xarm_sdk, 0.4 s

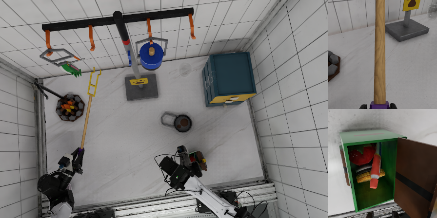R 187 -204 118, 8 -40 -91, 17 -90 41, 19. L 336 305 135, 83 -49 -27, -50 -86 2, 20. Camera 283 -74 1164, 19 -3 -98, -14 -99 0
right.set_servo_cartesian([187.2, -204.2, 118.3, 155.9, -0.2, 11.0])
right.set_gripper_position(170)
left.set_servo_cartesian([336.3, 304.7, 134.9, 175.9, -74.4, -26.3])
left.set_gripper_position(180)

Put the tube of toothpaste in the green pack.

right.set_servo_cartesian([187.6, -206.6, 120.4, 155.0, -0.2, 10.7])
right.set_gripper_position(165)
left.set_servo_cartesian([336.3, 304.8, 134.7, 175.6, -74.3, -25.9])
left.set_gripper_position(82)
